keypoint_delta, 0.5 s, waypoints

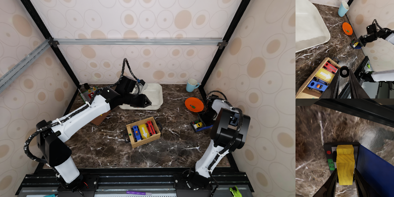R 387 754 390, 1 100 -1, 27 -2 -96, 40. L 10 533 405, 72 63 28, 68 -57 -46, 21. Camera 795, 1 77 64, 100 -1 0

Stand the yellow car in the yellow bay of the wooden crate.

R499502503499499499497501508 L500500500493506505507494495
